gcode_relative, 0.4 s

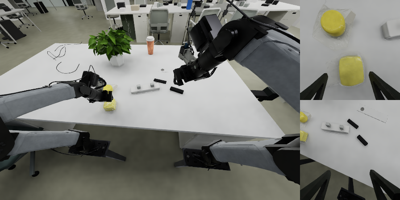R 280 -174 283, 44 19 -88, 41 -91 0, 91. L 288 298 89, 47 5 -88, 11 -99 0, 92. Camera -69 -55 577, 60 8 -80, 9 -100 -3

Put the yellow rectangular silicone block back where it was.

T1 G91 G1 X0.0 Y0.0 Z0.0 A0.0 B0.0 C0.0 S92.0
T2 G91 G1 X-18.4 Y-10.6 Z-4.8 A0.0 B0.1 C0.5 S91.8
